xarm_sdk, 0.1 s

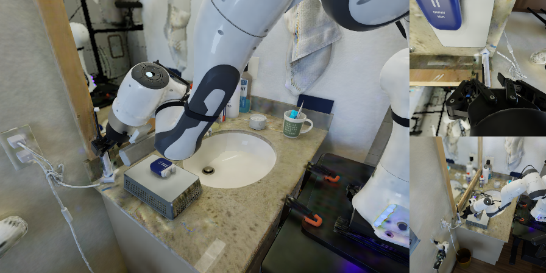R 690 335 147, 67 5 -74, -6 100 1, 60. Camera 116 584 516, 54 -67 -51, -78 -63 -1
arm.set_servo_cartesian([689.8, 335.5, 146.9, 179.1, 42.1, -177.1])
arm.set_gripper_position(577)

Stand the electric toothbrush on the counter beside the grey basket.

arm.set_servo_cartesian([717.2, 337.6, 139.1, 178.9, 41.9, -177.1])
